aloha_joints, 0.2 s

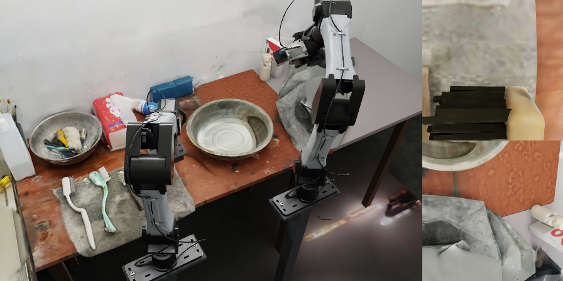R joints -32 78 98 -86 -17 -117, 253 -330 309, 48 5 -87, 87 -4 48, 21. L joints -29 86 51 -41 -7 -28, 270 105 67, 28 -2 -96, 0 -100 2, 38. Camera -526 374 1007, 62 -33 -71, -47 -88 0
[-0.505, 1.493, 0.893, -0.711, -0.119, -0.488, 0.41, -0.555, 1.355, 1.707, -1.506, -0.296, -2.034, 0.23]

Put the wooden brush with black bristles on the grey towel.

[-0.509, 1.541, 0.831, -0.654, -0.109, -0.487, 0.37, -0.555, 1.355, 1.707, -1.506, -0.296, -2.034, 0.23]
